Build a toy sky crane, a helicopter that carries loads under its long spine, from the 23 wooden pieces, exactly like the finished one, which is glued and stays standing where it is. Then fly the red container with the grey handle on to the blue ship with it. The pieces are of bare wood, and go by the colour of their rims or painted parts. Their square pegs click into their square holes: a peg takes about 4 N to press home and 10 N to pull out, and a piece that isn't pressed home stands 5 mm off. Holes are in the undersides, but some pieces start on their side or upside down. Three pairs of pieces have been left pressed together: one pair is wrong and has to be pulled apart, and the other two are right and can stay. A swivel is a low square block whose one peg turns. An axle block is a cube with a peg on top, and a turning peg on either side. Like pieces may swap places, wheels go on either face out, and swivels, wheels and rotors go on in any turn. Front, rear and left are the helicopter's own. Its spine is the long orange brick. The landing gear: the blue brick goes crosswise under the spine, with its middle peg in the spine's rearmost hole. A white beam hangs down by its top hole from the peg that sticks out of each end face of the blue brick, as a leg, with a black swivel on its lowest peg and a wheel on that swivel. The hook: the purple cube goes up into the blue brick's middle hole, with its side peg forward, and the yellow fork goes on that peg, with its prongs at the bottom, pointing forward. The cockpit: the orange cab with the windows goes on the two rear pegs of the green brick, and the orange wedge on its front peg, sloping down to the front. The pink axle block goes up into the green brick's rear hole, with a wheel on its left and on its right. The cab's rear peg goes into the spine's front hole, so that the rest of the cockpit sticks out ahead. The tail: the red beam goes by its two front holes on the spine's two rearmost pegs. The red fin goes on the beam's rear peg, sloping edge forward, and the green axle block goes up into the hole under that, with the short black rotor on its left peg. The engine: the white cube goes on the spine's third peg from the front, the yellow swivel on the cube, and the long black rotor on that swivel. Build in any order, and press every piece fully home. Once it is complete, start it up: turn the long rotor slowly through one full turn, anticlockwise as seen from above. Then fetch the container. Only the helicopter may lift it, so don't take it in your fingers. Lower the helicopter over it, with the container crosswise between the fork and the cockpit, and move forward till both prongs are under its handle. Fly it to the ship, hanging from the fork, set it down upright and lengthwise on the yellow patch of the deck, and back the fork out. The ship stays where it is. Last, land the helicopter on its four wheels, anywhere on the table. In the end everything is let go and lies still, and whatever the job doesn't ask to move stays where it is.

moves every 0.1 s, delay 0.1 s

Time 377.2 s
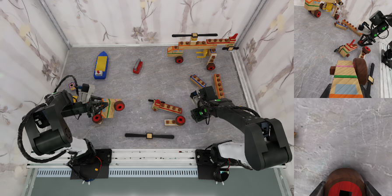C563 R564720336491597524591498542051 L448682339592523531538456419031

R500500499500500501460 L506477508505516519490
R500499500500500501460 L507478505504516520490
L507477501504515520490
L508476499504515521490
L507475497505515521490
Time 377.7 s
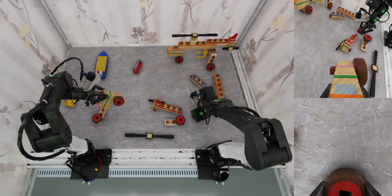C563 R564720335491597524591498542051 L451672344588544515529475408031

L506473496506515522490
L506472494507514522490
L505472492507514522490
L504482492506514523490
L503491493505514523490
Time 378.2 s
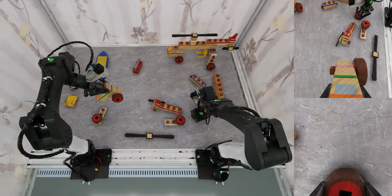C563 R563720335490597524591499542051 L454661344578562507516491402031

L502503496504513524490
L500508499505513525490
L499509503507513525490
L498507506509513525490
L498504509510513525490
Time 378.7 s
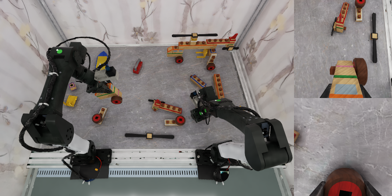C563 R563720335490596524591499542051 L458662343559581498499498400031

L498502511512513525490
L498500513513513525490
L497499514514512524490
L498496516515512524490
L498494517516511524490
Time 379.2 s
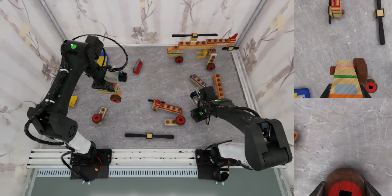C563 R563720335490596524591499542051 L461664345533594499478507403031

L500491519518511524490
L501489520519511523490
L502485522520511523490
L503483523521510522490
R500488500 L506480524523510522490
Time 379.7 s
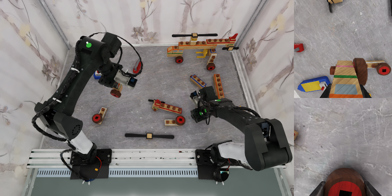C563 R563720335490597524591499542051 L465662349510599512459515410031

R500477500 L507478523524509521490
R493464506502502503490 L509473524525509520490
R486457514504503507490 L511470524526508519490
R479458518504505512490 L511468523526507517490
R474462518504506516490 L511468520526506516490
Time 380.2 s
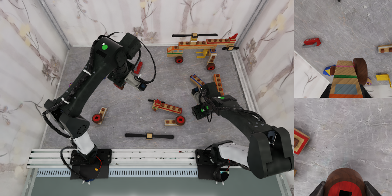C563 R562709338488595529591500540051 L473657353494594533441523422031

R473469515503506517490 L507470518524504513490
R470466515504505518490 L508468517524503512490
R467462517504505520490 L511465517525503511490
R468460518505504520490 L512465517525503510490
R467456517505504521490 L514463514525503509490
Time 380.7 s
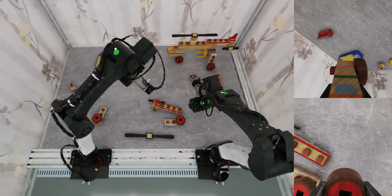C563 R554699344474590534593514534051 L479651354486585550431528434031

R467455515505503521490 L514461513526503509490
R467454514505502521490 L514459513526502508490
R465452513504501521490 L515465510526502508490
R464451513504501522490 L516470509526502509490
R464450512504501522490 L517474507526502509490
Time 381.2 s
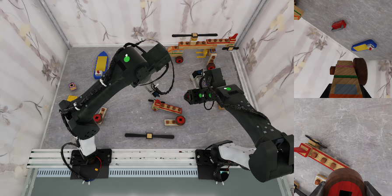C563 R546686348458582539590531531051 L487644353484573566422532446031

R462450512503500522490 L519483506527502508490
R460449512503499522490 L520490504527501508490
R459447513504498522490 L520491502528501506490
R458448512503498522490 L518483499530502503490
R459450511502497522490 L515481496532502500490
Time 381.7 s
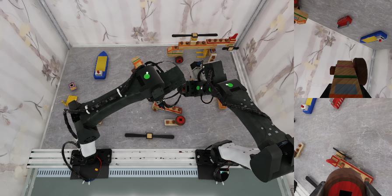C563 R536673350444572541583547531051 L495652350480561576413524457031

R459449510501497522490 L512478494532502499490
R459447508501496522490 L510475491532502497490
R459446505501495522490 L510474490532502497490
R461447503501495521490 L508475489531502496490
R470458503501496516490 L504471494526500495490
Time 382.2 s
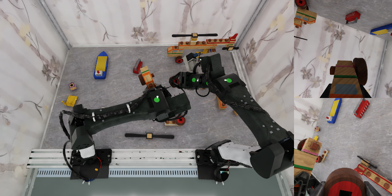C563 R525659352430560539571563531051 L501660343484544588407523471031

R473461503501496515490 L501468497524499493490
R475464502502496513490 L499465498523498492490
R475465502502495513490 L497469496521499494490
R477465502503495512490 L498470495520499494490
R480468503503495511490 L498469497519499494490
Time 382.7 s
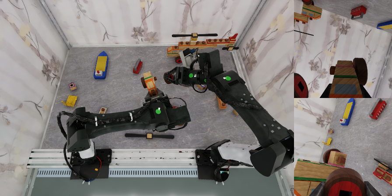C563 R518652351423553536563571530051 L503662340487533593405524478031

R480474503504496510490 L497466499517498493490
R480479503504496508490 L496465501516497493490
R480483504504496507490 L496465502515497493490
R480485505504497507490 L496465502514497493490
R481486506504497507490 L496466501514497493490
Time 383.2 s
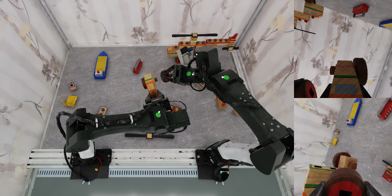C563 R515649351420550534559575530051 L503662339488530595405525480031

R483485505505498506490 L495469501513497494490
R487487506504498505490 L496475501511497496490
R489488506504498505490 L498482502509497497490
R490489506504499504490 L499488502506498498490
R491488506504499504490 L500493501504499500490
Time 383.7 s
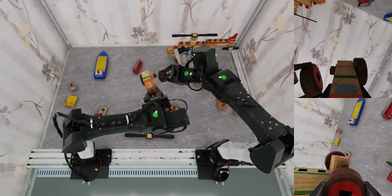C563 R512649351419548534558576531051 L502655340488521597407532481031

R491488505504499504490 L500498501
R492488505504499504490
R494489503504499503490
R497490502503499502490 L500502500
R498493501 L500502500
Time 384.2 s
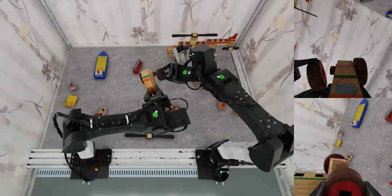C563 R510647352417545535555576533051 L502654340487518598408534481031

R499496500 L500502500
L500502500
R500502499 L500502500
R500501499 L500502500
L500502500
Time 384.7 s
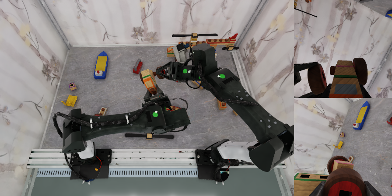C563 R510645353417544535555576535051 L502654340487518598407533482031

L500502500
L500502500
L500502500
R501502499 L500502500
R501502499 L500502500
R501502499 L500502500
R498503500 L500502500
R495503501500501500490 L500502500
R495503502
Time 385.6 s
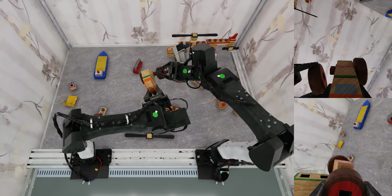C563 R509645352417544534554576535051 L502654340487518598407533482031

R494504504
R495505506500503501490
R496504506500503501490
R498503506500503501490
R499504506500503500490
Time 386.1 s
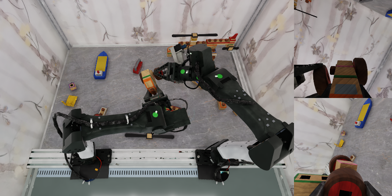C563 R508646352416544533554577535051 L502654340487518597407533482031

R500505505500503500490
R500504505500503500490
R500503504
R500504503
R500505502
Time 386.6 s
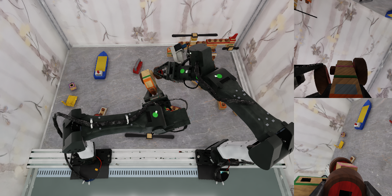C563 R507646353417543535554577534051 L502654340487518597407533482031

R500505501
R500504500
hold
hold
hold
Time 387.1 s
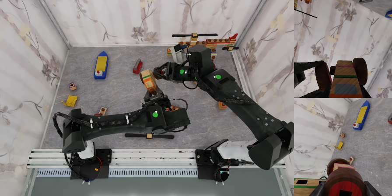C563 R507647353417544535555577533051 L502654340487519597407533482031

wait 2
R500501501
R500503502
R500504503
R500504504
R500504504
R500503504
R500503505
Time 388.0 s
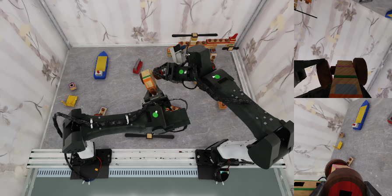C563 R507648354417544535555577533051 L502654340487519597407532482031

R500504505
R499504504
R498504503
R498504503
R498504503
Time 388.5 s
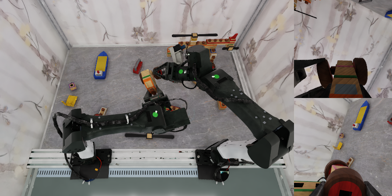C563 R507648355417543536555577533051 L502654340487519597407532481031

R499504503
R499504502
R499504502
R499504502
R499504502
R500503502 L501499499
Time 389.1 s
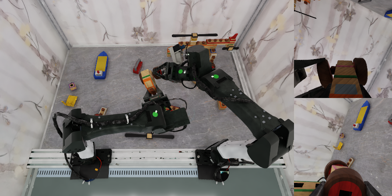C563 R506649355417543535554577534051 L502655340487519597407531481031

R500503501 L502498499
R501502501 L502498499
R501502501 L501498499
R501502501 L501498499
R501502501 L501498499
R501502501 L501498499
R501502501 L501498499
L501498499
L501498499
L501498499
L501498499
R500502500498498501490 L501498500
R499502499497496503490 L501498500
R497501498495492506490 L501498500
R497500496494489508490 L501498500
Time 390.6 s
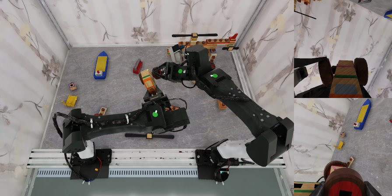C563 R506649355415542533552578534051 L502655340487519597407532481031

R496499495493486511490
R495499494492484512490
R495499493491484513490
R495498493491483513490
R492501490492487509490 L504497499501501498490
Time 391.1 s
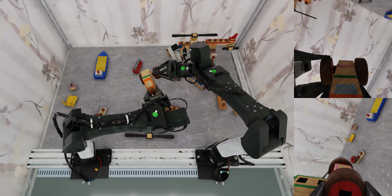C563 R506650356406530512533588534051 L502655340487519597407533481031

R489504487493490505490 L508495498501501497490
R489504486494493502490 L509495497502501496490
R489506486494494500490 L510494497502502496490
R489506486494494503490 L510494497502502496490
R490506486493495506490 L510494498502502496490
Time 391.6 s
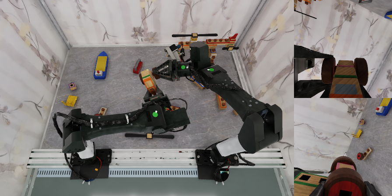C563 R505650355404526507527590533051 L502655340487519597407532481031

R490506487493492502490 L511494498502502495490
R490505487493490496490 L511494498502502495490
R490504487495493492490 L511494498502501494490
R492504487498497489490 L509494498502501494490
R493505487499503493490 L510495498501501494490
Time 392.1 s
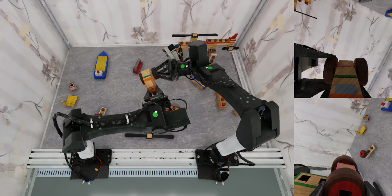C563 R504650355403526501525591533051 L502654340487518597407532482031

R493506487499506497490 L509495498501501495490
R492506487498505502490 L509496498501501496490
R491506488495501506490 L509495498501501496490
R489506490493495504490 L508495500501501496490
R489505491492490501490 L508495501501501495490
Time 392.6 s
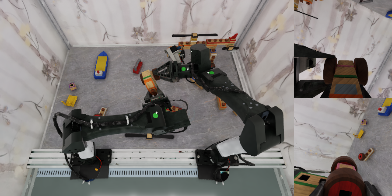C563 R505650354403523507524591534051 L503654339488519598407531482031

R490505491493491495490 L509495501501501494490
R490504490495492490490 L509495501501500493490
R492505489497497493490 L509495500501501492490
R492505489498501497490 L510495500501501493490
R495504491499503499490 L506498500500501495490
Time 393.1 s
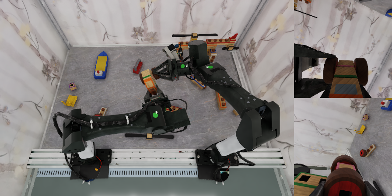C563 R504650355403525501524591533051 L502654340487518598407531482031

R497502494499503498490 L503499501500500497490
R498500496498503498490 L501500501
R499499498499503498490 L499500502500499498490
R500498499499504498490 L497501502499499499490
R502496501500504498490 L495502503499499500490
R503495503501505498490 L493503503499498501490
R504494503501505498490 L492503503
R504494503501505498490 L492503503
R504494503501505498490 L492503503
R503494503501505498490 L492504503
R503494502501505498490 L492503503
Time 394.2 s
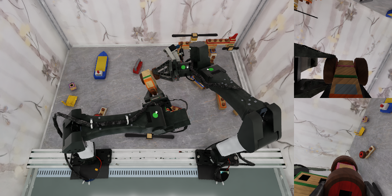C563 R505650355403525503524591534051 L503654340488518598407532482031

R502495502501504499490 L492503503
R502495503501504499490 L492504503499498502490
R501495503 L492504503499498503490
R500496502 L493504503498499504490
R501496502 L493503502498499504490
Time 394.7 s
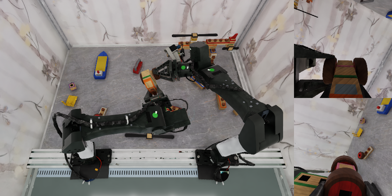C563 R505650355404527507527590532051 L503654340487518598408534482031

R501495501 L494503502499499504490
R502495501 L495502501499499503490
R502495501 L496502501499500503490
R502495501 L497502500499500503490
R502495501 L497502500499500503490
R502495501 L497502500499500503490
